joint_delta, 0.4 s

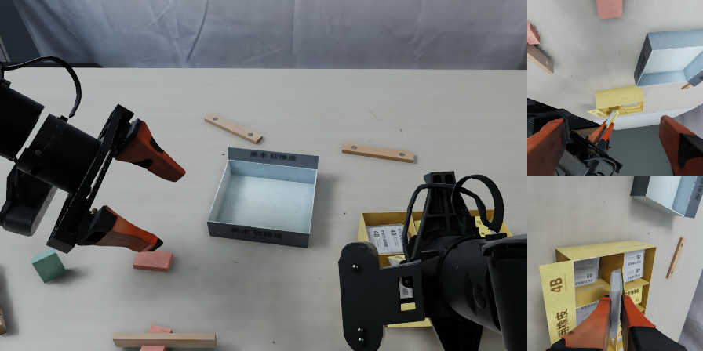R joints 50 80 -29 -58 32 3, 251 -159 93, 62 -2 -79, 79 6 62, 9. L joints 4 103 -59 -60 66 -50, 300 105 124, -2 -77 -64, 99 -12 11, 81. Camera -11 -12 476, 71 2 -71, 2 -100 -1

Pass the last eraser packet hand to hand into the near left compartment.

R503496497496503506491 L500501501500496501501
